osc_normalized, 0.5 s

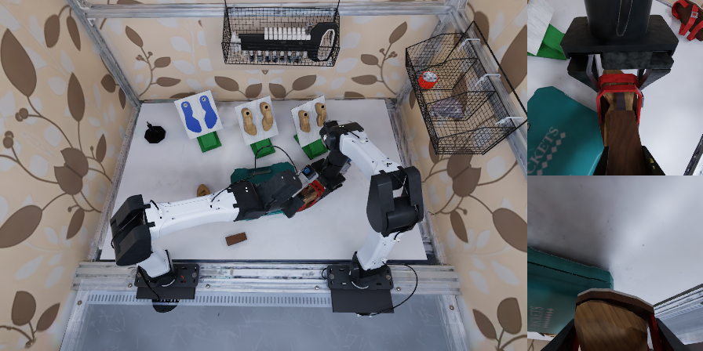R 267 -181 111, -24 27 -93, -79 -62 2, 61. L 211 -112 190, 41 -56 -72, -79 -61 2, 25. Camera -122 -27 947, 47 3 -88, 1 -100 -2

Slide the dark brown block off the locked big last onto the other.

[-0.012, 0.003, 0.009, 0.004, 0.024, -0.010, 0.57, -0.032, 0.045, 0.038, -0.012, -0.011, 0.013, 1.00]
